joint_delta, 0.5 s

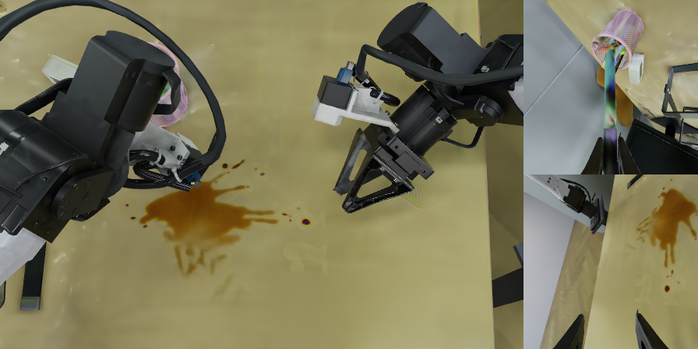R joints 36 92 44 -13 -63 -1, 166 -96 127, -34 86 -39, 64 -9 -77, 45. L joints -53 101 98 -59 -33 97, 327 121 251, 68 1 -73, -46 78 -42, 12. Camera 5 2 873, 28 -1 -96, -32 -94 -8

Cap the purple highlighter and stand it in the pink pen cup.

R500500499501501500501 L541596569480429591488
